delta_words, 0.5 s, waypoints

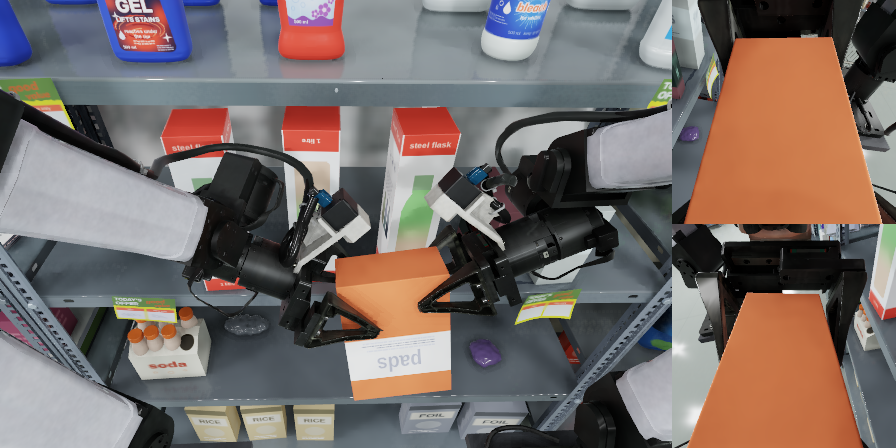R 105 379 307, -90 41 -15, -3 28 96, 58. L 38 398 299, 92 38 -10, 1 -26 -96, 91. Camera 200, 1 68 73, 100 -2 0

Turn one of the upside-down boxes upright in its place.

R right 2 near 1 tipnear 4 cw 2 tipleft 1 close 17 L left 56 up 15 away 3 ccw 1 tipleft 1 open 1
